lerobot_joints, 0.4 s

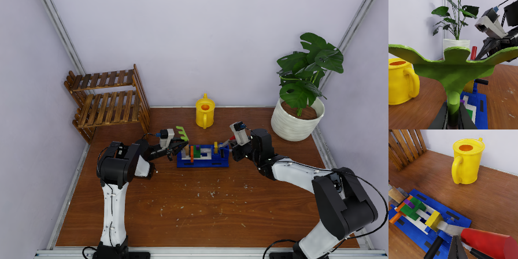R joints 21 95 50 17 -12 -3, 421 -99 131, 71 51 -49, 56 -83 -6, 0. L joints -8 132 55 89 62 -11, 435 94 120, 33 -94 9, -94 -33 1, 13. Camera -108 43 882, 63 1 -78, 0 -100 -1
{"right_j1.pos": 20.8, "right_j2.pos": 95.4, "right_j3.pos": 49.6, "right_j4.pos": 16.7, "right_j5.pos": -12.4, "right_j6.pos": -3.1, "right_grip.pos": 0, "left_j1.pos": -7.7, "left_j2.pos": 131.8, "left_j3.pos": 55.2, "left_j4.pos": 89.3, "left_j5.pos": 62.0, "left_j6.pos": -11.2, "left_grip.pos": 14}

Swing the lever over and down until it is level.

{"right_j1.pos": 17.9, "right_j2.pos": 97.8, "right_j3.pos": 48.0, "right_j4.pos": 19.7, "right_j5.pos": -11.4, "right_j6.pos": -4.2, "right_grip.pos": 0, "left_j1.pos": -7.7, "left_j2.pos": 131.8, "left_j3.pos": 55.2, "left_j4.pos": 89.3, "left_j5.pos": 62.0, "left_j6.pos": -11.2, "left_grip.pos": 11}
